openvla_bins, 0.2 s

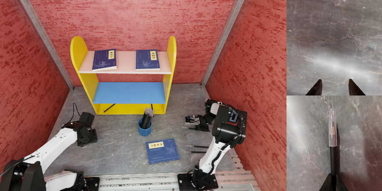R 361 225 921, -20 62 76, 18 -74 65, 8. L -312 267 806, -9 48 87, 93 -27 24, 41. Camera 855, 0 -66 -75

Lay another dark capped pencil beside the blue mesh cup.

128 127 126 128 128 129 0 128 128 128 128 128 128 115
